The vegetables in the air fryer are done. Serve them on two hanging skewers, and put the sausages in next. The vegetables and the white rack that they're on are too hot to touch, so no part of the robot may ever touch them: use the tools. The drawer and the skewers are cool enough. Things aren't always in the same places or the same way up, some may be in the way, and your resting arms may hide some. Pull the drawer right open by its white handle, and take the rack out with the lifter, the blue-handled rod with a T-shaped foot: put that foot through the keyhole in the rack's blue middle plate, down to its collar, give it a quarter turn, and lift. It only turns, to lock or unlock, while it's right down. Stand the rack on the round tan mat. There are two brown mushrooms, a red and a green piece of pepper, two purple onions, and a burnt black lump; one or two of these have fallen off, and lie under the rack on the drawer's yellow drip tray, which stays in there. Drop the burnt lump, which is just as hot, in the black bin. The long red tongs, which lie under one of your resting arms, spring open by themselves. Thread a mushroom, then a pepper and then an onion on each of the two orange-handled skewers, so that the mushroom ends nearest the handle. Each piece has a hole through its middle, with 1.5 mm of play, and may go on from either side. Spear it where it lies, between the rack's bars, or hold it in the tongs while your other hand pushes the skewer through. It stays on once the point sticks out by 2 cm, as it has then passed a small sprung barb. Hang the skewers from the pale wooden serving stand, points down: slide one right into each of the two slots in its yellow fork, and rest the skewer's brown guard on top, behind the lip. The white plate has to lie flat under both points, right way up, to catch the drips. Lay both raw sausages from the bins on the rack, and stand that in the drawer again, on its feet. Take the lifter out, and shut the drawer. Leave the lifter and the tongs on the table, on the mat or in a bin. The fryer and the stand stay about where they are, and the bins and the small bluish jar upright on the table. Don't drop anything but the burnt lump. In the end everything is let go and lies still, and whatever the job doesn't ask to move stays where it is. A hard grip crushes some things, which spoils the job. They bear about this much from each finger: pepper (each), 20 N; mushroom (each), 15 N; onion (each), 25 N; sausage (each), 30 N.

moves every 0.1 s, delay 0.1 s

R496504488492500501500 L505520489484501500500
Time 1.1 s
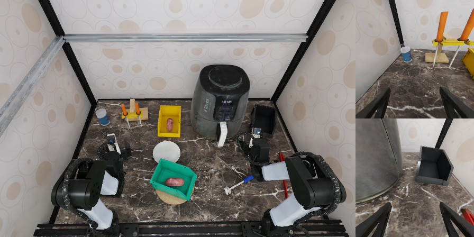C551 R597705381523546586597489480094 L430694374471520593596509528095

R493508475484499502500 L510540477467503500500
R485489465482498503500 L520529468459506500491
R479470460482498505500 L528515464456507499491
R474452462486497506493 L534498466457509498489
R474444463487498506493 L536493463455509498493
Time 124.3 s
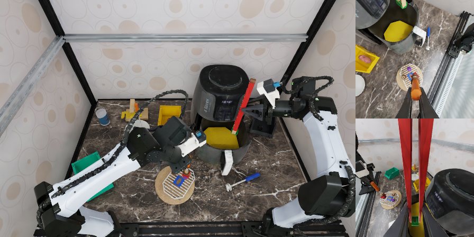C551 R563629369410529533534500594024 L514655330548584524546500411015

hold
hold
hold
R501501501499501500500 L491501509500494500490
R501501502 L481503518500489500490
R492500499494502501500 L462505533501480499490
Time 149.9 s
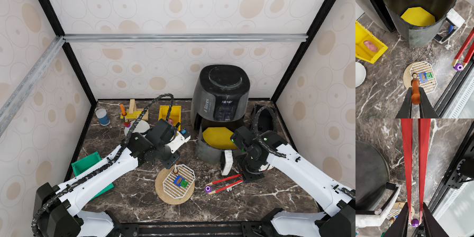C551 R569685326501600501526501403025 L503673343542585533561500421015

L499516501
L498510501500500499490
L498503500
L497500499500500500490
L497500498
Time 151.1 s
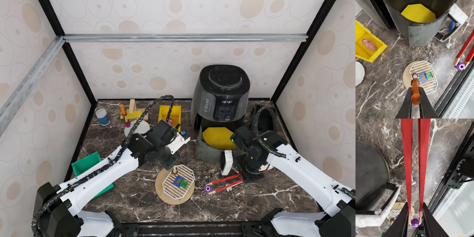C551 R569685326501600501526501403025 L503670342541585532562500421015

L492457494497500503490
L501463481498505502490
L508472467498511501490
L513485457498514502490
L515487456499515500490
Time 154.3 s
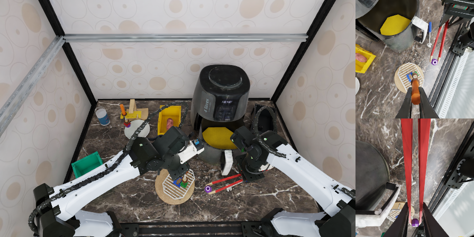C551 R569685326502600501526501403025 L513665329548584525545501411015

L501510500
L501508500
L501508500
L501508500
L500508500
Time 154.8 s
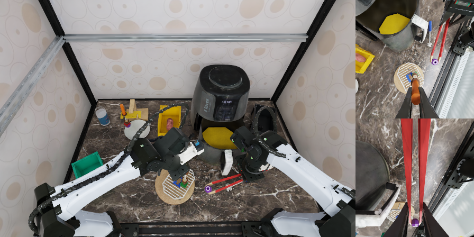C551 R569685326502600501526501403025 L513666329548584524545500411015

L500507500
L500504500
L500501501
hold
hold
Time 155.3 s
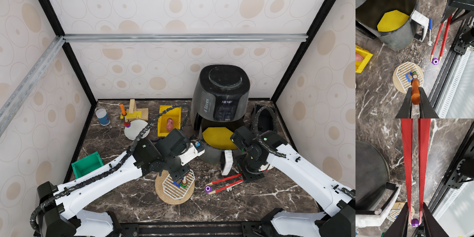C551 R569685326502600501526501403025 L513668329547585523545500411015

hold
L499500501
L499500502
L500502502
L500504502
L500506502
L499508501
L499508501
L499507501
L500506502501500499490
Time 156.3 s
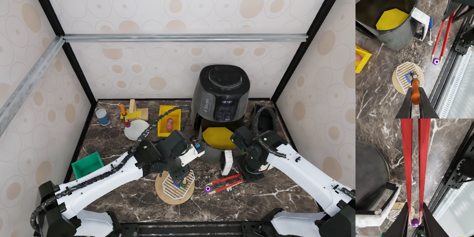C551 R569685326502600501526501403025 L513670329546586523545500411015

L500506502
L501508502
L501510502
L499513502
L499514501
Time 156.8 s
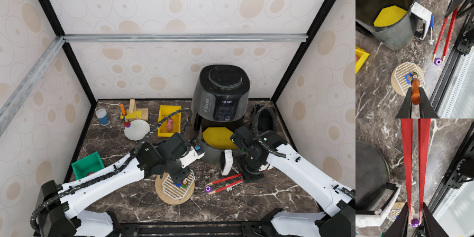C551 R569685326502600501526501403025 L513675329546586523545500411015

L499508501
L498502501501500499490
L497498500
L496498499500500500490
L495493498
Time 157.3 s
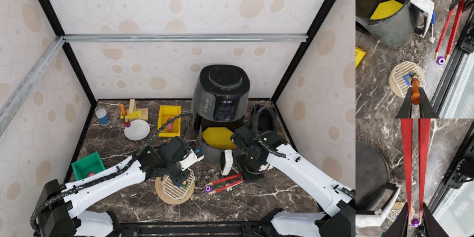C551 R569685326502600501526501403025 L513678329546586523545500411015

L494488497499500501490
L493482497
L492475496499500502490
L491468495498500503490
L490464494498500503490
L493455494499501501490
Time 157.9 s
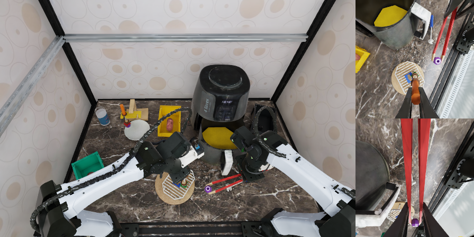C551 R569685326502600501526501403025 L513669329546586523545500411015

L496450493499502499490
L503444479503507491490
L508440463507513483490
L507447454507515481490
L505447457507514480490
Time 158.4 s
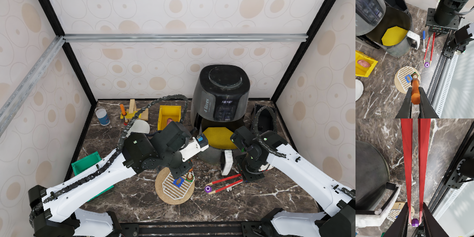C551 R569685326502600501526501403025 L516649321559578523537500407015

L505465473506509484490
L508483485504506489490
L508502492501504495490
L506513494500503498490
L504508496500502498490
